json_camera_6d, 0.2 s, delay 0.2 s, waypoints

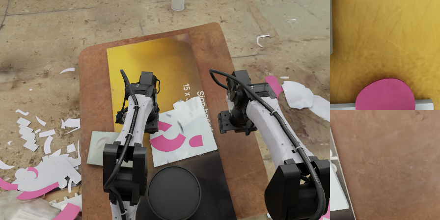R 230 64 835, 8 40 91, 99 -10 -4, 65. L -51 54 934, 8 41 91, -6 -91 42, 57. Camera 1038, 0 -56 -83
{"right": {"position": [0.230, 0.064, 0.835], "rotation": [-0.077, -0.910, 0.407, 0.994, -0.103, -0.041], "gripper": 0.065}, "left": {"position": [-0.051, 0.054, 0.934], "rotation": [-0.995, 0.085, 0.045, -0.059, -0.908, 0.415], "gripper": 0.057}}

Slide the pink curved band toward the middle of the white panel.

{"right": {"position": [0.230, 0.064, 0.835], "rotation": [-0.087, -0.909, 0.407, 0.993, -0.110, -0.034], "gripper": 0.066}, "left": {"position": [-0.051, 0.058, 0.940], "rotation": [-0.996, 0.081, 0.045, -0.053, -0.895, 0.443], "gripper": 0.049}}
